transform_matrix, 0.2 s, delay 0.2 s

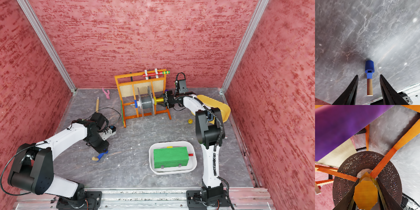R 515 -76 134, 34 77 -54, -71 -16 -68, 34. L 239 236 59, 4 -4 -100, -62 -78 0, 46. Camera -131 -60 883, 63 -1 -77, -1 -100 0
right matrix: 0.611 -0.714 0.343 0.515 -0.619 -0.160 0.769 -0.076 -0.494 -0.682 -0.539 0.134; gripper: 0.034
left matrix: 0.780 -0.624 0.043 0.239 -0.623 -0.781 -0.038 0.236 0.058 0.003 -0.998 0.059; gripper: 0.046

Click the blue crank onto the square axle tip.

right matrix: 0.611 -0.714 0.342 0.515 -0.619 -0.161 0.769 -0.077 -0.494 -0.682 -0.540 0.134
left matrix: 0.780 -0.624 0.043 0.236 -0.623 -0.781 -0.037 0.237 0.057 0.003 -0.998 0.042
